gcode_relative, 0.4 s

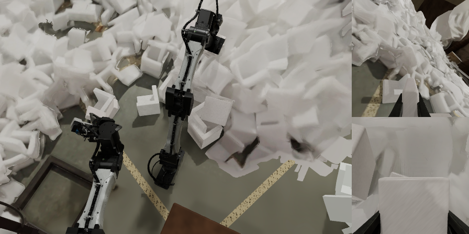R 22 -772 329, -14 -68 -72, -99 16 4, 81. L 313 -237 315, 89 -43 -16, -25 -75 62, 16. Camera -165 30 1133, 20 -43 -88, -91 -41 0

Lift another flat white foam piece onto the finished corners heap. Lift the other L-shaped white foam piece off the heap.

T1 G91 G1 X0.1 Y0.1 Z-0.3 A0.2 B-0.3 C-0.1 S94.0
T2 G91 G1 X-0.9 Y-0.2 Z0.7 A0.6 B0.0 C-0.6 S0.0
